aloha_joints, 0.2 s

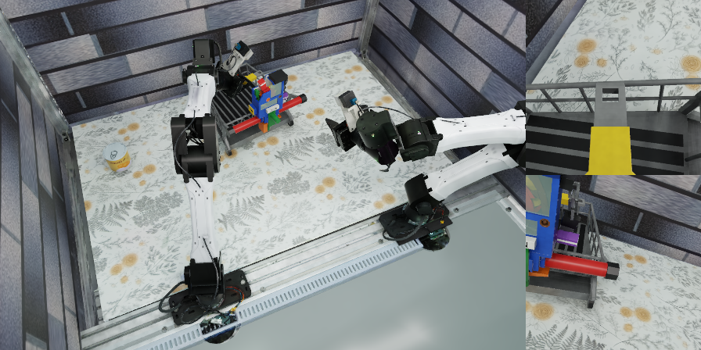R joints 68 50 40 -19 61 9, 228 -141 258, 97 7 -25, 14 -95 27, 59. L joints -20 131 122 -34 38 36, 527 6 188, 33 -77 -54, -94 -34 -9, 29. Camera -344 303 955, 55 -22 -81, -38 -92 0
[-0.344, 2.287, 2.125, -0.585, 0.670, 0.627, 0.31, 1.188, 0.867, 0.702, -0.337, 1.060, 0.160, 0.63]

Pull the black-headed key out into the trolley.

[-0.375, 2.371, 2.151, -0.513, 0.586, 0.572, 0.20, 1.205, 0.728, 0.673, -0.684, 1.075, 0.361, 0.64]
